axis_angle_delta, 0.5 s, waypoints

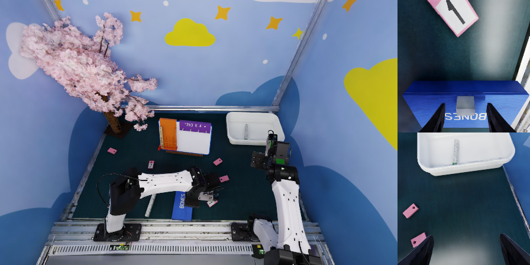R 264 -358 211, 65 -13 -75, -21 -98 0, 79. L 129 -25 54, 1 9 -100, -100 9 0, 50. Camera -135 -51 894, 63 -1 -78, 0 -100 1

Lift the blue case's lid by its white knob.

right gripper: 8.0
left position: 0.0 0.2 -0.5; rotation: 0.31 -0.94 0.10 0.1; gripper: 5.1
